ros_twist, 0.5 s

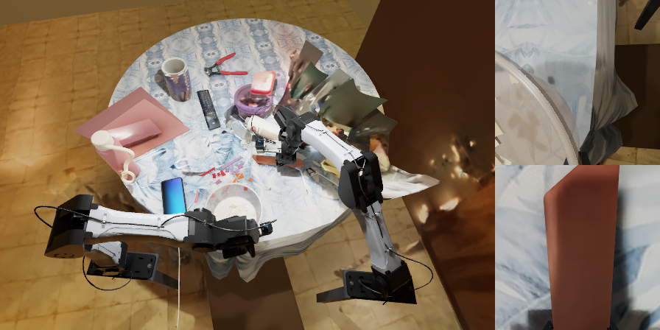R 411 -82 23, 0 23 -97, 100 -1 0, 31. L 93 27 114, 27 -34 -90, -94 -31 -16, 4. Camera -108 3 924, 48 3 -88, 8 -100 1

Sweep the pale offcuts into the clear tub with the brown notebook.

right_twist: {linear: {x: -0.001, y: 0.000, z: 0.001}, angular: {x: 0.00, y: 0.00, z: 0.00}}
right_gripper: {position: 0.000}
left_twist: {linear: {x: 0.035, y: 0.011, z: -0.052}, angular: {x: -0.01, y: 0.01, z: 0.05}}
left_gripper: {position: 0.000}
